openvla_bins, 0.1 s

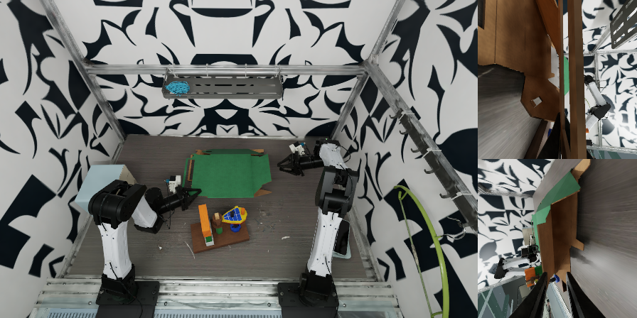R 185 34 981, -88 18 43, 45 58 68, 27. L -170 137 948, 86 -32 40, 13 -62 -78, 2. Camera 914, 1 -62 -78

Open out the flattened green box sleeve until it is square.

129 136 134 129 128 128 74 128 128 128 128 128 128 0
